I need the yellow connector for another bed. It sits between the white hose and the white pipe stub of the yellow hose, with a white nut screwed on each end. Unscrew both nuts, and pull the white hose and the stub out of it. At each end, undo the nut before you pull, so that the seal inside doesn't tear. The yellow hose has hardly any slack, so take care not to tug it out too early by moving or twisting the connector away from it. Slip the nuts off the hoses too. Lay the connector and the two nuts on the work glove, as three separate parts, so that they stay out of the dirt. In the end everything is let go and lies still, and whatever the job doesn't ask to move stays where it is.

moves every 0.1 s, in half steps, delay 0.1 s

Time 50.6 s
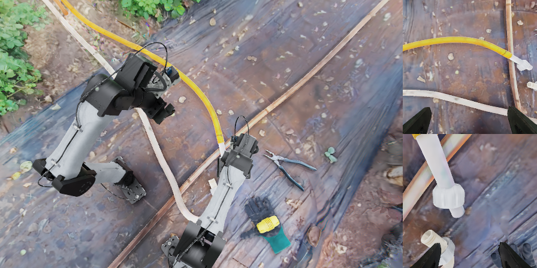C573 R529731284507600504600493497069 L473676330537589529563499422091

R485498530493478507500 L497504500
R485494530494480506500 L499504499
R485496533496480507500 L499504499
R482500527496480507500 L500504500
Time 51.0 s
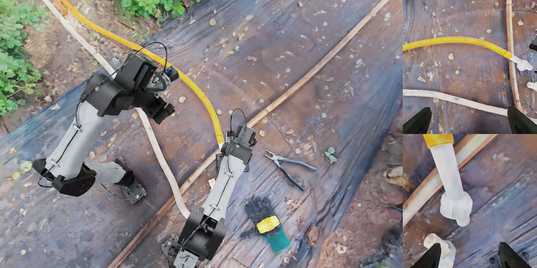C573 R528732287504600499600496504069 L473675330537589529563499422091

R485498527496482507500 L500504500
R484498526496482507500 L500504500
R484498526496484507500
R485496522497486506500
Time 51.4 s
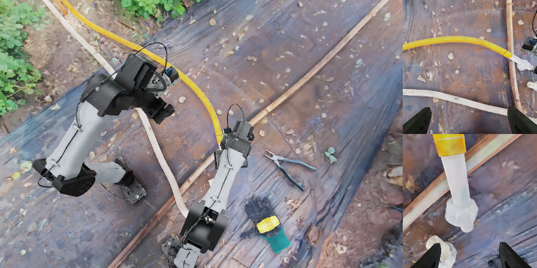C573 R527733290502600495600498509069 L472676330536589528563499422091

R489494517499488504500
R490492513502490504500
R492492512502490504500
R492492512502492504500
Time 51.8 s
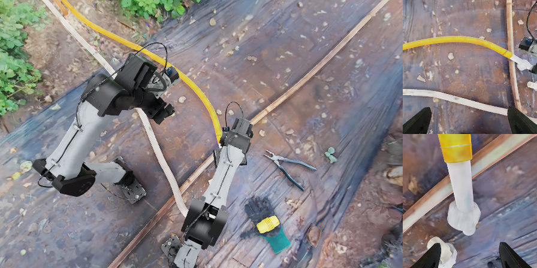C573 R526734291502600494599499511069 L472676330536589528563499422091

R492492512502492504500
R492494509503494503500
R493498504
hold
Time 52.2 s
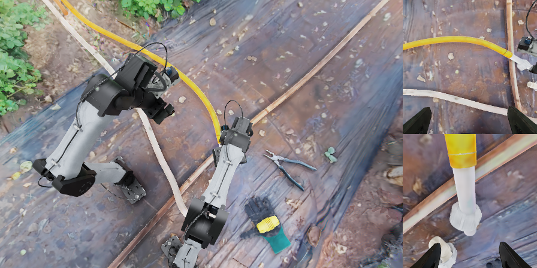C573 R525733292500600495599500514069 L472676330536589528563499422091

hold
hold
hold
R499528501483500498500
R497556506467500494500
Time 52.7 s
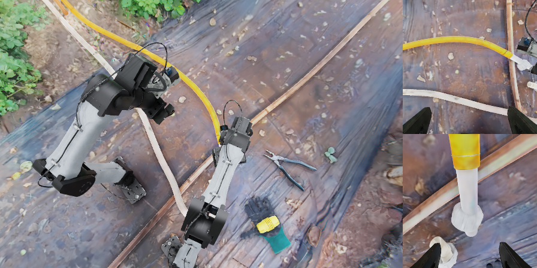C573 R525733292499600494599502515069 L472676330536589528563499422091

R499576510469500492500
R503578506476502491500
R511552500487506490500
R517530505497506489500
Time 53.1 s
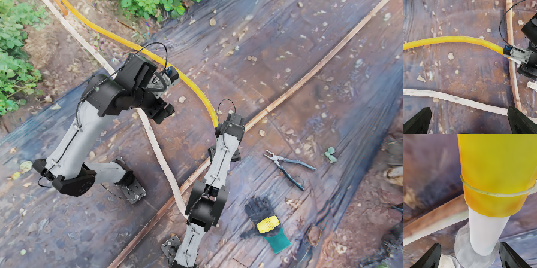C573 R522744294499598480598505518069 L472676330536589528563499422091

R511528500496506490500
R510528496494506492500
R508526491494504492492
R508526491493504493492
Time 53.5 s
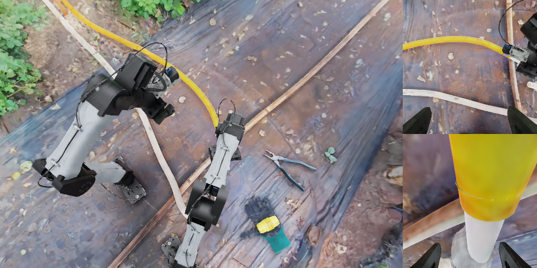C573 R523745295500598481598503517066 L472676330536589528563499422091

R505526489493504493500
R505524486491504495500
R505524486491504495500
R504524484490504496500
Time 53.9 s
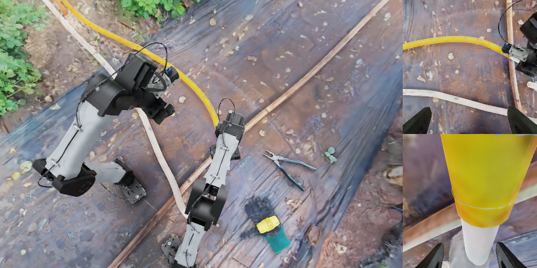C573 R523745295501598482599502517062 L472676330536589528563499422091

R502522483491504497500
R502520483491502497500
R504518484492502500500
R504512487493500499500
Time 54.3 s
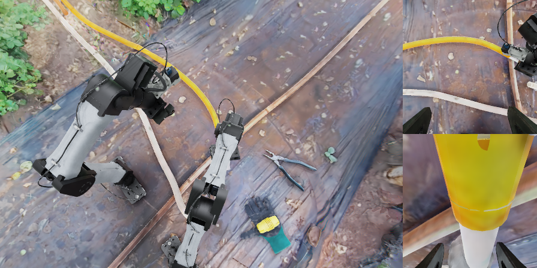C573 R523746295502598482599501515062 L472676330536589528563499422091

R504512487493500499500
R504510487493500499472
R505508489492500500472
R505508489492500500485
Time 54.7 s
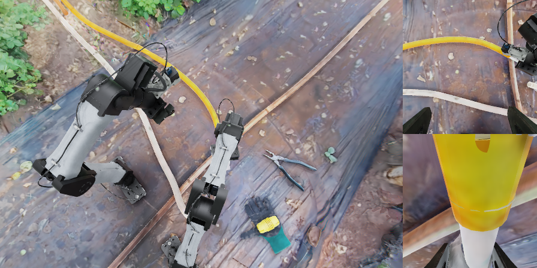C573 R523746295502598482599500515049 L472676330536589528563499422091

R505508491494500500486
R507502479494500500486
R508500466494500500490
R510496443494500500490
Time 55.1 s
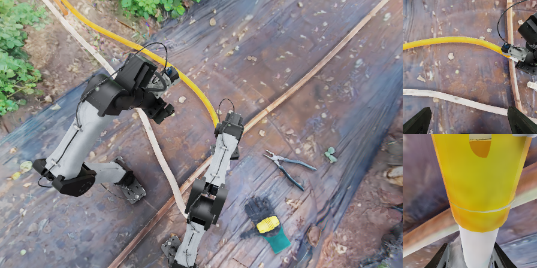C573 R523747295503598483599500515049 L472676330536589528563499422091

R511492419492498500490
R515480403492500503490
R520466395490500504490
R521466415492498503490
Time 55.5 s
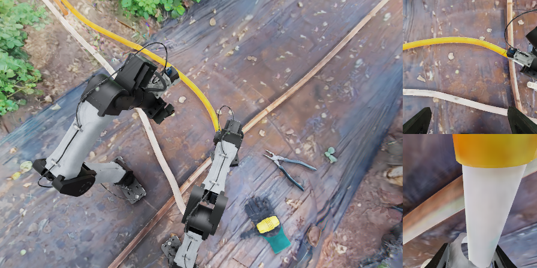C573 R523745285503598482599500515049 L472676330536589528563499422091

R523452439501506496490
R518428473520512488490
R517416485532520481490
R518406501543528475490
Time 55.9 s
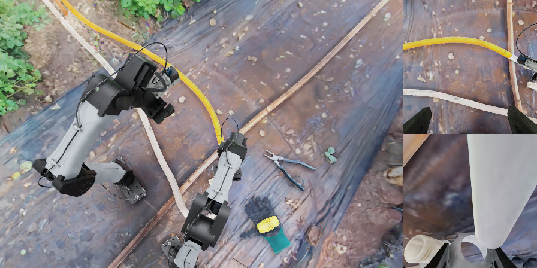C573 R524745273503597475599499510049 L472676330536589528563499422091

R520402505549534472490
R520406502550536473490
R523414497549538475490
R525416494547538473490
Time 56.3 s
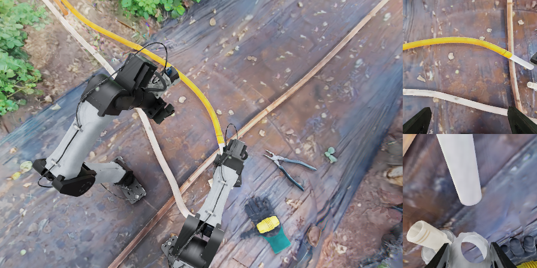C573 R526738271514599491599485493049 L472676330536589528563499422091

R528420491547538473490
R529422489547538473490
R531428485547538473490
R535432484547538473490
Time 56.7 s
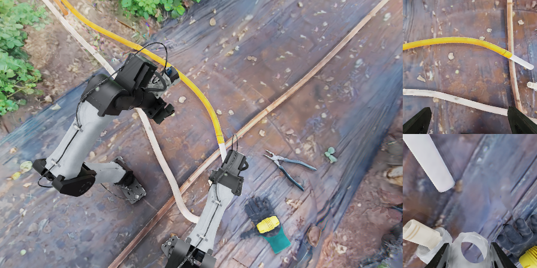C573 R529734268527596504593475472049 L472676330536589528563499422091

R536436482547538473490
R538440481547536473490
R536442479547536473490
R536444479546536472490
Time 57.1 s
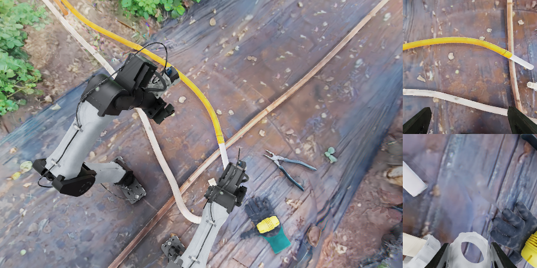C573 R534732263540590515582471451049 L472676330536589528563499422091

R538446481546536472490
R538448478546536472490
R539448476546536472490
R539446476545536471490
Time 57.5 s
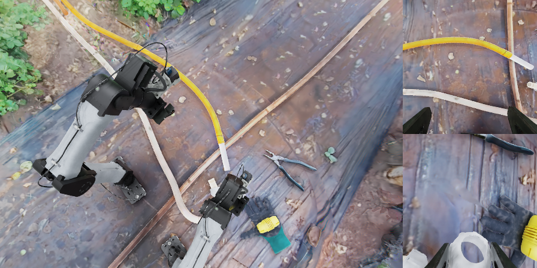C573 R538733258555581521568471433049 L472676330536589528563499422091

R539446476545538471490
R540446475545538471490
R531446485535526478490
R529446487533524479490
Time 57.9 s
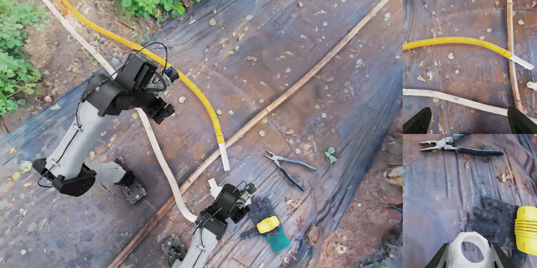C573 R542733253567571521552475418049 L472676330536589528563499422091

R531444491535522478490
R531446488535522478490
R522448494528516482490
R521448495526514484490
